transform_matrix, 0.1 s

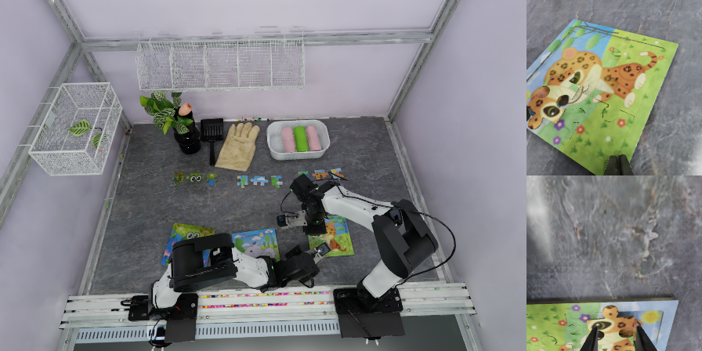R 229 -153 41, 4 1 -100, 100 4 4, 23. L 141 -164 18, 48 -66 -58, -86 -50 -14, 0. Camera -144 12 970, 53 -1 -85, -3 -100 0
right matrix: -0.041 0.999 0.035 0.229 0.999 0.040 0.015 -0.153 0.013 0.036 -0.999 0.041; gripper: 0.023
left matrix: 0.191 -0.857 0.478 0.141 -0.561 -0.495 -0.663 -0.164 0.805 -0.142 -0.576 0.018; gripper: 0.000

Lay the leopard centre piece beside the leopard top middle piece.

right matrix: -0.047 0.999 0.023 0.225 0.999 0.047 0.009 -0.154 0.008 0.024 -1.000 0.031
left matrix: 0.193 -0.864 0.465 0.138 -0.580 -0.483 -0.656 -0.162 0.792 -0.143 -0.594 0.012
